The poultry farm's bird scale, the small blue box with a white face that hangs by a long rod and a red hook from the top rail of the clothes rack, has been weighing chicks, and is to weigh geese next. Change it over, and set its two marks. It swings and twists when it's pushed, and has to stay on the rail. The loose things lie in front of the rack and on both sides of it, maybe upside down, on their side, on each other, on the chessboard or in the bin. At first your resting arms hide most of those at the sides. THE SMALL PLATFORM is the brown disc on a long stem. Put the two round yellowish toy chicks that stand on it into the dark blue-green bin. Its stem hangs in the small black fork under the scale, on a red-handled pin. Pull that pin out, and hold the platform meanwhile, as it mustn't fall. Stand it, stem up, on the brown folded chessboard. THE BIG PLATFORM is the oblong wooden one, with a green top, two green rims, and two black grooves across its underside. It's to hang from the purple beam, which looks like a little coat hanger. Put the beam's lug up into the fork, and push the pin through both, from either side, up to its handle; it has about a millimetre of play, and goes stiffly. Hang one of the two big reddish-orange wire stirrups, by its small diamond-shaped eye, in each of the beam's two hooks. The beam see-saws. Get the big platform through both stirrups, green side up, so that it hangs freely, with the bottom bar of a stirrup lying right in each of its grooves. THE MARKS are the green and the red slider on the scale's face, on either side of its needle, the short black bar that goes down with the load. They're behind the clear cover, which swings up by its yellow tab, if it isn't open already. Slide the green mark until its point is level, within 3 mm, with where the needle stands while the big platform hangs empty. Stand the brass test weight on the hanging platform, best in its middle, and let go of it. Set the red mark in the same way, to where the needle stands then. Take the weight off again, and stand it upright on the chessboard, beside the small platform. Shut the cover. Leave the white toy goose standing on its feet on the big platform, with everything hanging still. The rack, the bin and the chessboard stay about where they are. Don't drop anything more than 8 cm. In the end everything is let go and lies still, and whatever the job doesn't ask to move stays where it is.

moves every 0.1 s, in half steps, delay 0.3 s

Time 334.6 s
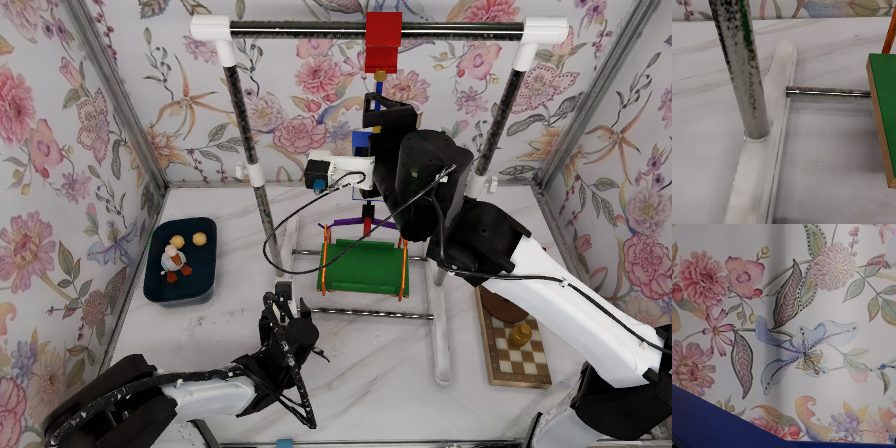C551 R509594373474501597499400501093 L471697356496535594600501504051

L420460527522474493500
L423460527521474495500
L427462527519476497495
L427466527517478497495
L425472528516480499500
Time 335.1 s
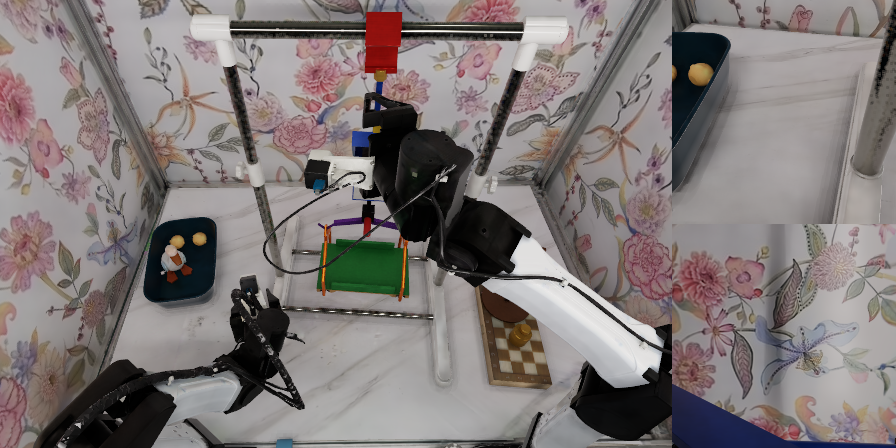C551 R509594373474501597499400501093 L453697360477531592597500524051

L423472530514480500500
L424470532514480500500
L426468533515480503500
L452462530516488501500
L460458533519490501500
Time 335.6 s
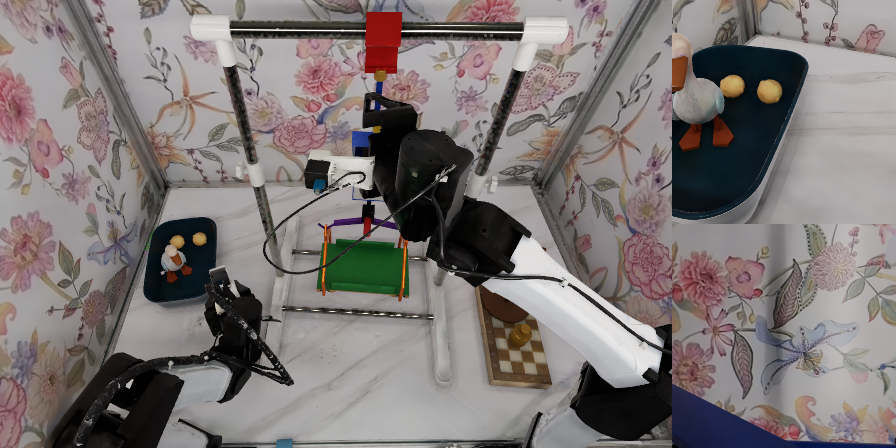C551 R509594373474501597499400501093 L434696365459527587590500543047

L463450535520492499500
L458452536519488501500
L466454532519492501500
L474456531517494500500
L476458527516494501500
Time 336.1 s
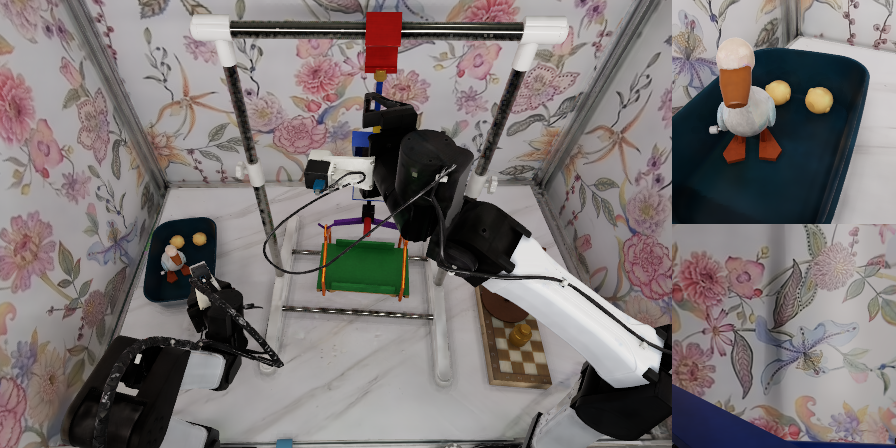C551 R509594373474501597499400501093 L422697367449527582585503552047

L479456527517494500500
L480460525516494501500
L480460522516494501500
L480460522516494501500
L480458522516496501500
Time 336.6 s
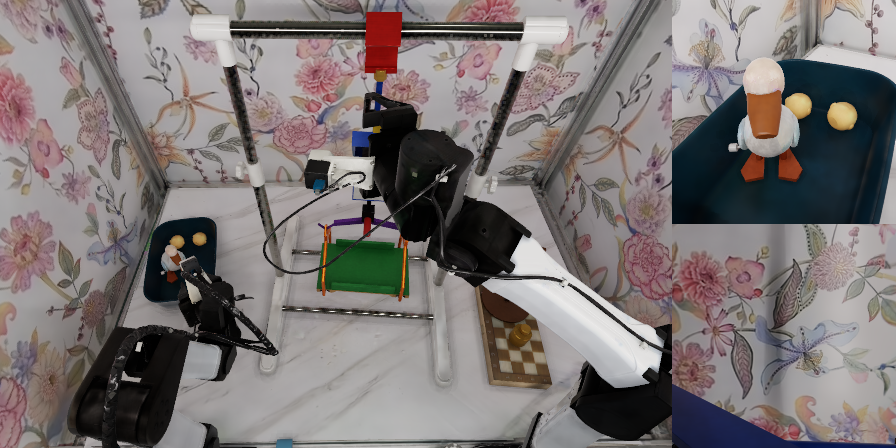C551 R509594373474501597499400501093 L417696369445525579583504556047

L485458521517496500500
L491460520517498500500
L496460519517500500500
L496462519516500499500
L496462517516500499500
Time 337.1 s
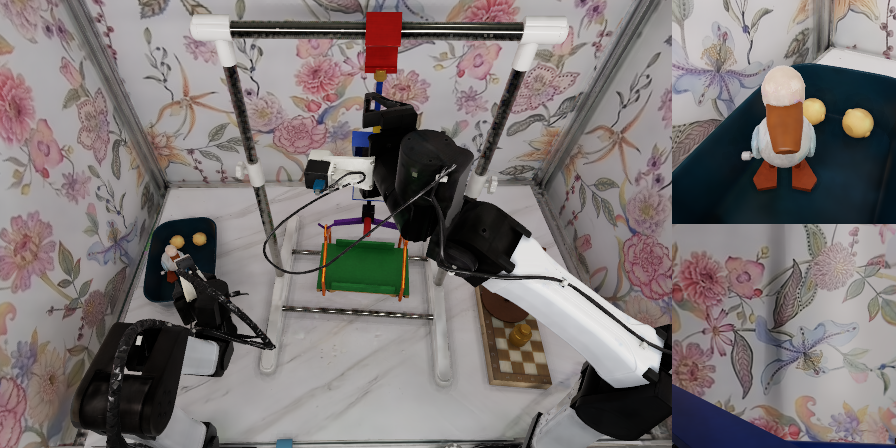C551 R509594373474501597499400501093 L414696370442525578581505559047

L496462517514498500500
L497466515514498500500
L499474509510500500500
L498484503506498499500
L498494499
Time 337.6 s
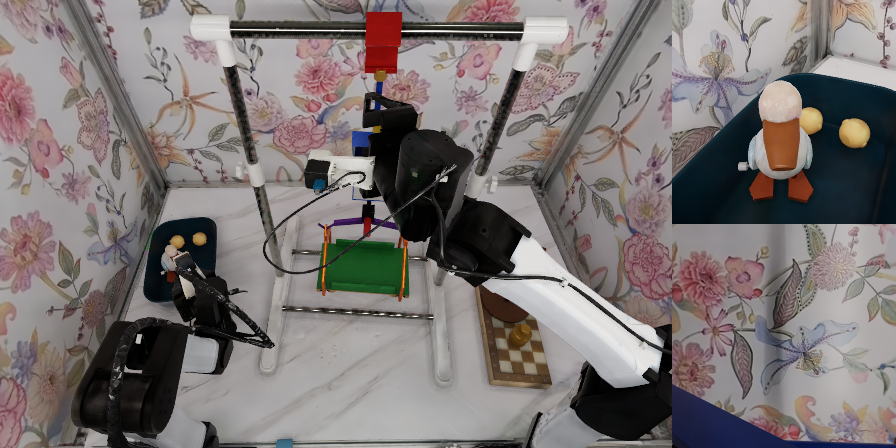C551 R509594373474501597499400501093 L414694372442522579581503559047

L498494499
hold
hold
hold
L500506497
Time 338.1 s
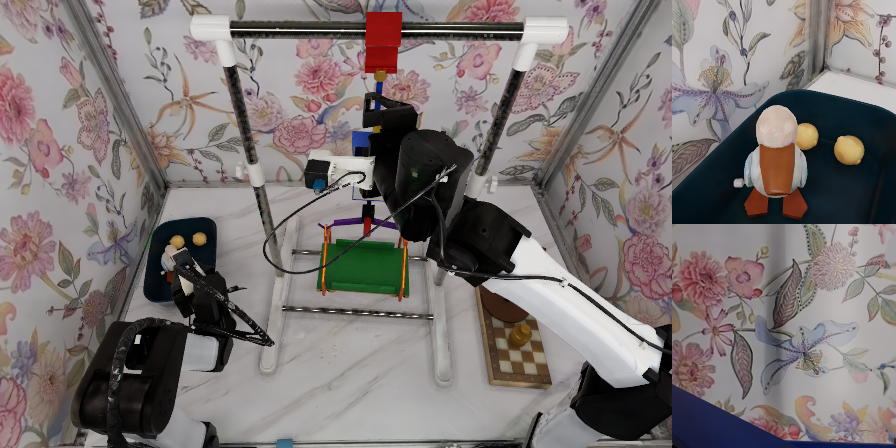C551 R509594373474501597499400501093 L413692373442520579581500559047

L498506499
L500504500
hold
hold
hold
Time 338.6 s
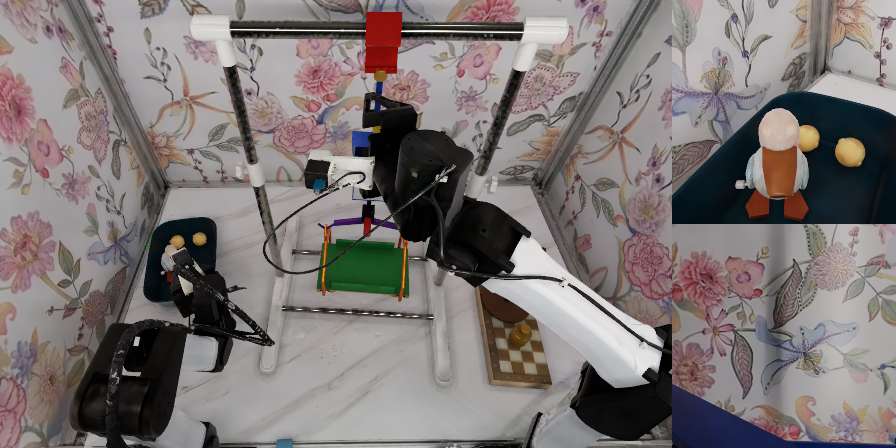C551 R509594373474501597499400501093 L413691373442519579581500559047

R500510500
R500522500
R499524487500500500490
R500514476502500501490
R499502456500500503481
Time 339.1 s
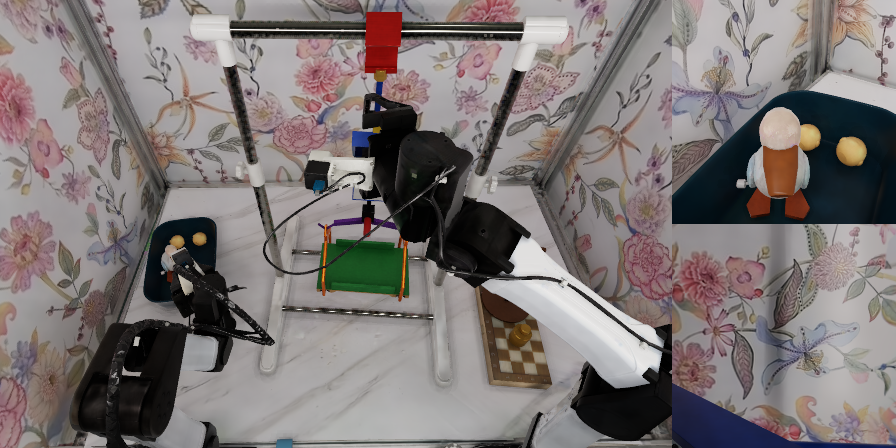C551 R509594373474501597499400501093 L413691373442520579580501559047

R497508442500500500486
R493524429498502499491
R495538423
R499532446
R502536462
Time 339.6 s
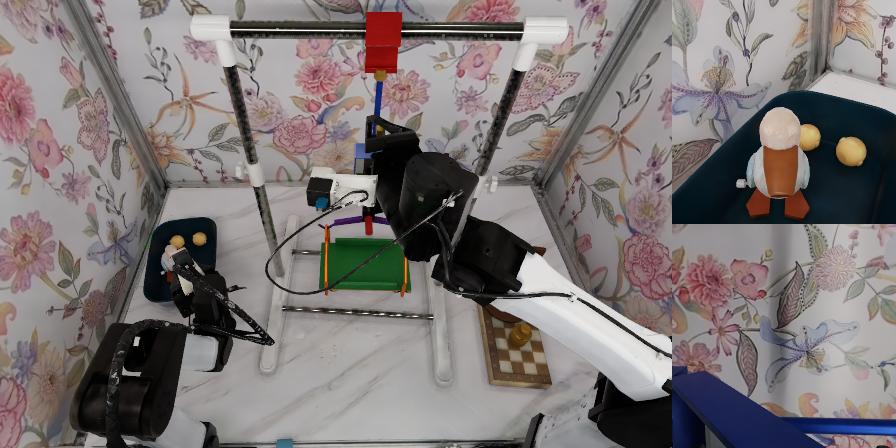C551 R509597366473500596500400500071 L413691373442520579580500560047

R504544473500506500500
R503562478
R498572482
R495574489
R496570492
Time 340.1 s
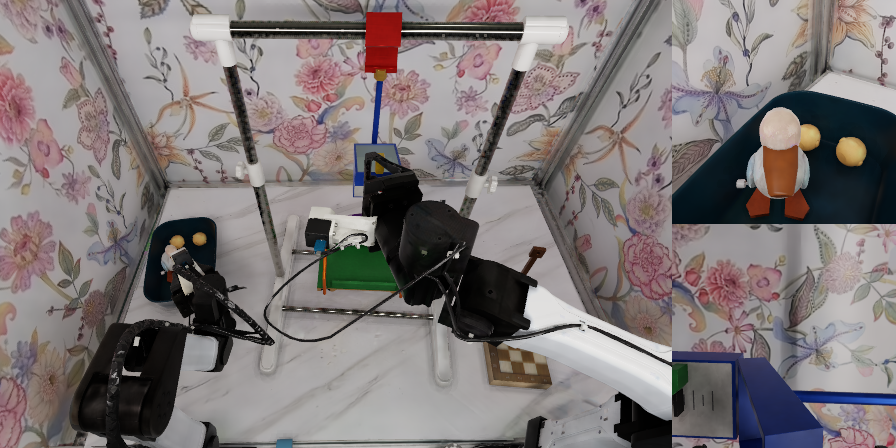C551 R509605356473501596499400501070 L413691373442520579580500560047

R498568496500502503493
R500564497501502506493
R501560506503502507489
R500556514503502507493
R501550527503502507489
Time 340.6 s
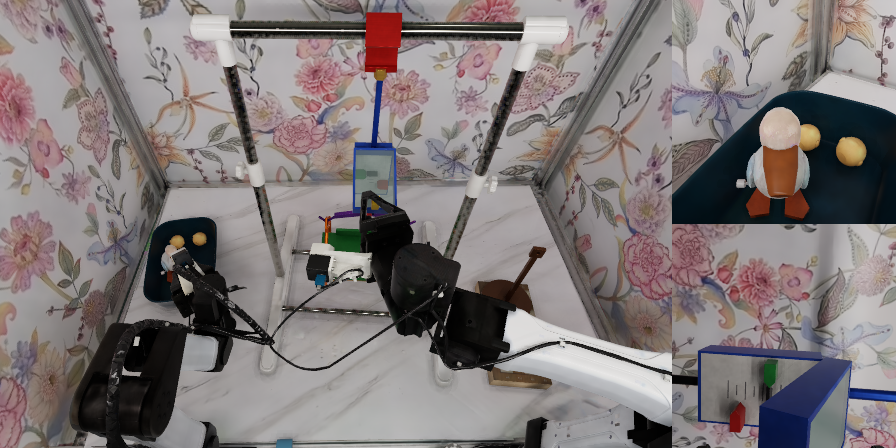C551 R509622354474503596495400502065 L413691373442520579580500560047

R499548536503500507493
R497544542502500504490
R489546541499498502494
R485534529
R485530526
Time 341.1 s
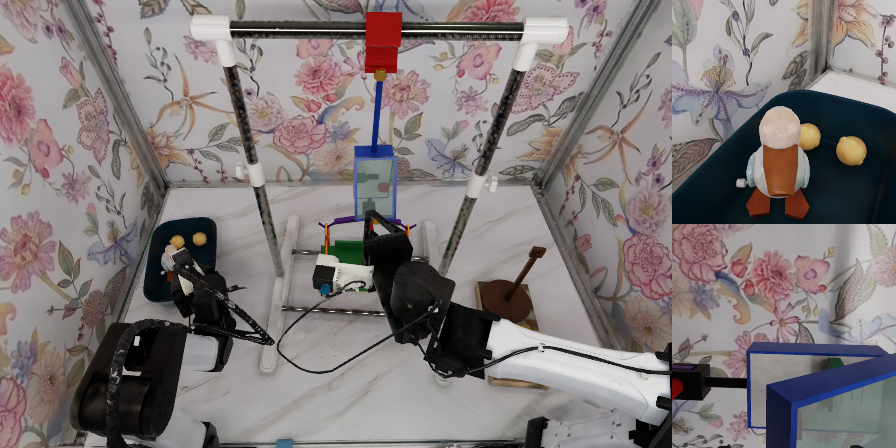C551 R511632358476501597499400501049 L413692373442520579580500560047

R486530524
R487530522
R485534521498496496495
R486534520498496496495
R486536520496496495500
